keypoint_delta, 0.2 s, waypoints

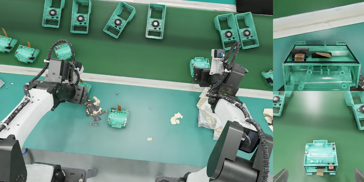R 293 775 370, -4 59 81, 100 2 3, 93. L -224 805 276, 11 95 31, 96 -3 -28, 72. Camera 865, 1 94 33, 100 -1 0

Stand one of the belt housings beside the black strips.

R500500500495500500504501500 L495494452487501515496496501
